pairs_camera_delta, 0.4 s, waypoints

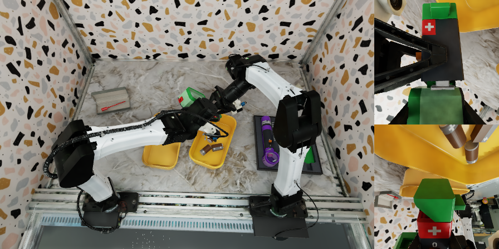R 86 -48 811, -66 58 48, 28 78 -55, 27. L 43 -65 781, 22 -45 87, -67 58 47, 55. Camera 842, -2 -50 -87

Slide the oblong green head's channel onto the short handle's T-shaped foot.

R: position x=+0 y=+0 z=+0 rotation rx=+0.0 ry=+0.0 rz=+0.0 grip=-13 | L: position x=+2 y=+3 z=-2 rotation rx=+0.0 ry=+0.4 rz=+0.0 grip=-13
